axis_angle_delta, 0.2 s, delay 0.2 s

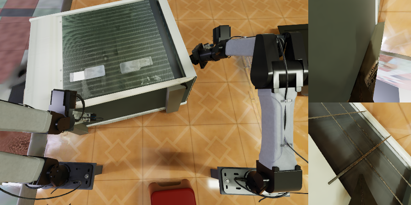R 536 -139 245, 24 74 -63, -51 -46 -73, 0. L 218 392 280, 31 55 -78, -93 2 -36, 0. Camera 54 0 887, 36 2 -93, 3 -100 -1

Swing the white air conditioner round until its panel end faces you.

right position: -3.9 5.5 1.7; rotation: 0.54 0.28 0.80 8.0
left position: -2.7 6.0 3.9; rotation: 0.81 -0.05 0.58 16.6
